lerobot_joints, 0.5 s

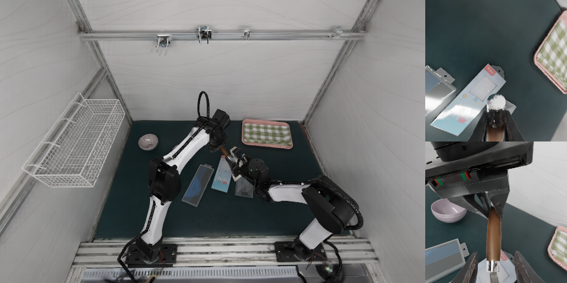R joints 38 95 37 47 3 -10, 375 -34 159, 82 55 -19, 58 -80 17, 41. L joints -33 125 124 -63 -2 -64, 438 17 169, 37 -22 -90, 44 -81 38, 18. Camera -125 60 886, 63 -1 -77, -1 -100 0
{"right_j1.pos": 38.0, "right_j2.pos": 94.7, "right_j3.pos": 36.9, "right_j4.pos": 47.4, "right_j5.pos": 2.9, "right_j6.pos": -9.7, "right_grip.pos": 44, "left_j1.pos": -33.2, "left_j2.pos": 125.5, "left_j3.pos": 124.1, "left_j4.pos": -63.1, "left_j5.pos": -1.7, "left_j6.pos": -64.3, "left_grip.pos": 19}

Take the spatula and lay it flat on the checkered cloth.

{"right_j1.pos": 39.3, "right_j2.pos": 75.3, "right_j3.pos": 28.7, "right_j4.pos": 36.8, "right_j5.pos": 8.5, "right_j6.pos": -3.5, "right_grip.pos": 45, "left_j1.pos": -33.0, "left_j2.pos": 121.4, "left_j3.pos": 122.3, "left_j4.pos": -64.1, "left_j5.pos": -3.6, "left_j6.pos": -63.2, "left_grip.pos": 0}
